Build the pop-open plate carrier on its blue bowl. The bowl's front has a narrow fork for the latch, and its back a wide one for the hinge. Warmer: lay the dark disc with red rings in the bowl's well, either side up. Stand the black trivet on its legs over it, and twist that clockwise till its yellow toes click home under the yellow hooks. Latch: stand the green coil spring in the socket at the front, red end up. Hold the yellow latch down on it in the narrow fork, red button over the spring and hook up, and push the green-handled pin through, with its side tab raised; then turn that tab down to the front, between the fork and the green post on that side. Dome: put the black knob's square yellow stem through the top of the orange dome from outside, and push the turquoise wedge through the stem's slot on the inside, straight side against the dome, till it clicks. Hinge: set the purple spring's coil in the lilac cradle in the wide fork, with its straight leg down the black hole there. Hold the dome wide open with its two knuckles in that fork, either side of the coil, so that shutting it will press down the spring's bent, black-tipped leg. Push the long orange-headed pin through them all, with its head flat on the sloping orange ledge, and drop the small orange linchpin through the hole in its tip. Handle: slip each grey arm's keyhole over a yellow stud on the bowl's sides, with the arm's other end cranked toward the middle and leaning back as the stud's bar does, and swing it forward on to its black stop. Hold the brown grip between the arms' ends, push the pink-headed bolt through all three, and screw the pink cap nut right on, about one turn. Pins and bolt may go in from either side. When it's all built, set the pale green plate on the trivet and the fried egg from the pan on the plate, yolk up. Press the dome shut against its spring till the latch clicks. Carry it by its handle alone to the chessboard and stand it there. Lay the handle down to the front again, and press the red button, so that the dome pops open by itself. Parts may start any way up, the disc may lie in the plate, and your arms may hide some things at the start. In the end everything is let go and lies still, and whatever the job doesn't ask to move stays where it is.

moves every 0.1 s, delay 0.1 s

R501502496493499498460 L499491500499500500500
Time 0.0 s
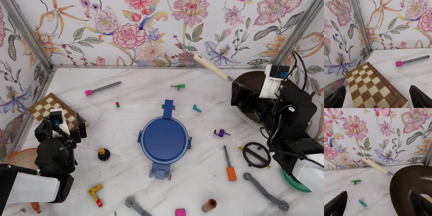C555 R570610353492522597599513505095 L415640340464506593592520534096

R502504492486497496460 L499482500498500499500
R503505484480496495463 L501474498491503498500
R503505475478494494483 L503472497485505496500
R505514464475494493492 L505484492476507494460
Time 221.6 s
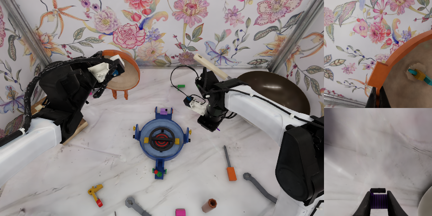C555 R546659346509598520563479575025 L455596369519498598539592494005

R457465525528518518490
R457465526528518518490
R458463528529519518490
R460462528529520519490
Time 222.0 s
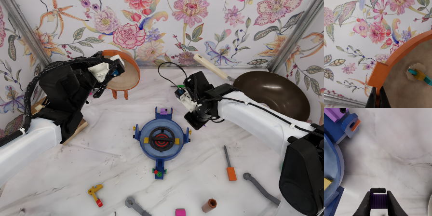C555 R531653350499592539576475560025 L455596369519498598539592494005

R461460528530520519490
R463460528530520519490
R464460528530520520490
R467462527530519520490
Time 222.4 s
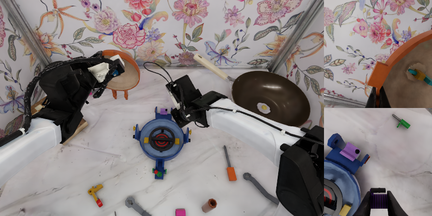C555 R519649353495582557586474544025 L455596369519498598539592494005

R471466525529519519490
R475471524527518518490
R476474523526518518490
R480480521525517517490
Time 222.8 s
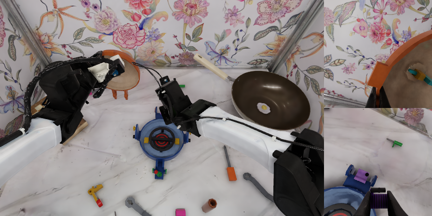C555 R512644357494570571593477530025 L455596369519498598539592494005

R482483519524517517490
R485484517524516517490
R487483516524516518490
R490484514524516518490
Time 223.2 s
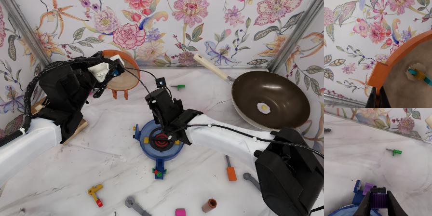C555 R506645359497558582597482516025 L455596369519498598539592494005

R492484513524516518490
R495487511523514517490
R498488509521513516490
R500486508517510514490
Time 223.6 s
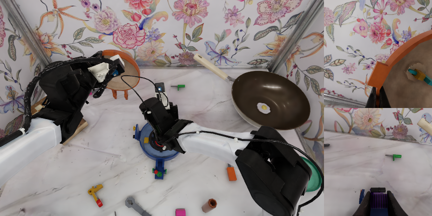C555 R504648361502544590599489503025 L455596369519498598539592494005

R500485507514508512490
R500486506512506511490
R500490504510505509490
R500495503508504508490
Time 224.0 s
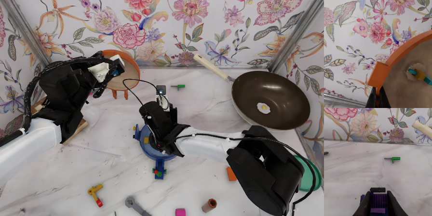C555 R504648362503538592600494499025 L455596369519498598539592494005

R500495502507504507490
R500492502507503507490
R499489502507503507490
R500488502507503507490
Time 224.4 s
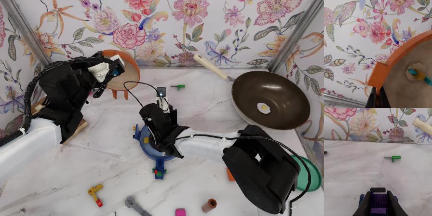C555 R504650362504538592600494499025 L455596369519498598539592494005

R499488502507503507490
R500488502506503507490
R500489501506503507490
R500489501505503506490
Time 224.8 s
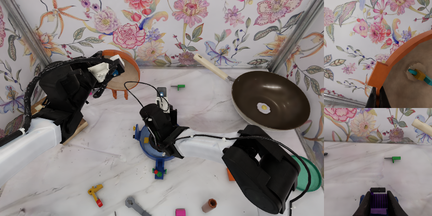C555 R504649362504537593600495498025 L455596369519498598539592494005

R499490501505502505490
R499491502504501504490
R499494501502501502490
R500496501
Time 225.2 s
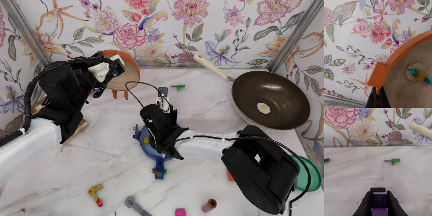C555 R504647362504533594600500496025 L455596369519498598539592494005

R500498500
R499498500
R499498500
R499498500
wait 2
R499498501
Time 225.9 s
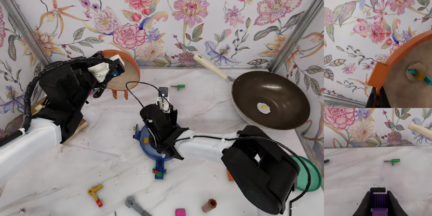C555 R504647362505533594600500495025 L455596369519498598539592494005

R499497501
R499497501
R499498500
hold
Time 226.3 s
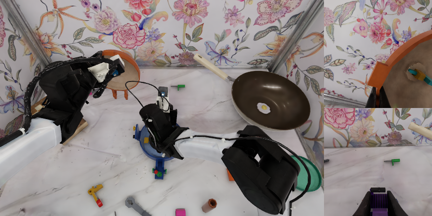C555 R504647362505533594600500495025 L455596369519498598539592494005

hold
R502499502501500501490
R504499504502500502490
R504502503501500501490
R504506501
R503508500
R503508500
R504508500
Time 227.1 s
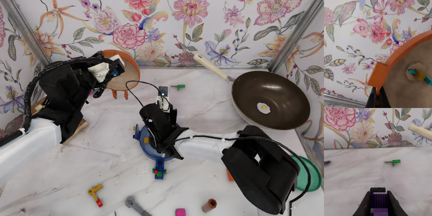C555 R504646363504532595600501495025 L455596369519498598539592494005

R504509500
R504509500
R504509500
R503508500
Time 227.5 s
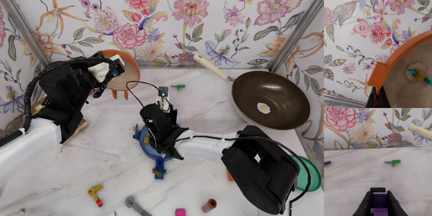C555 R504647362504532595600501495025 L455596369519498598539592494005

R502506501
R501504501
R500504500
R500505500
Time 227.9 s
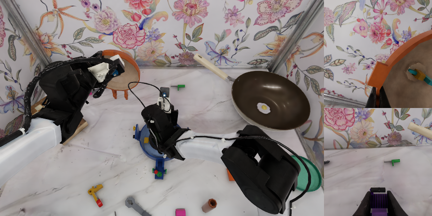C555 R505647363504532595600502495025 L455596369519498598539592494005

R500504500
R500504500
R500502500
hold
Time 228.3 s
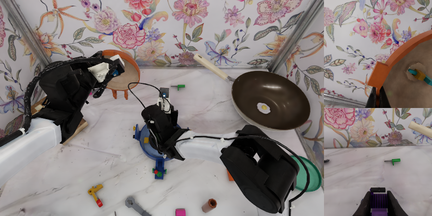C555 R504648363504532595600501496025 L455596369519498598539592494005

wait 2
R501500499
hold
R501502499
R501502499
R501503499
R500503500
R500503500
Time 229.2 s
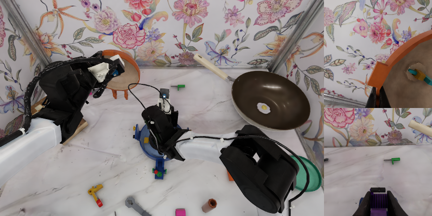C555 R505649362504533594600500496025 L455596369519498598539592494005

R500503500
R499503500
R499503501
R499504501
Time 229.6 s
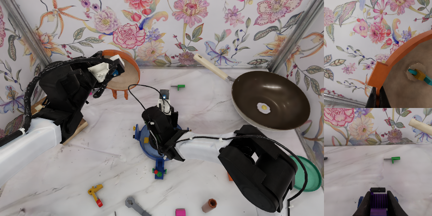C555 R505650362504533594600500496025 L455596369519498598539592494005

R499504500
R498504499
R497505498
R497504498500499501490
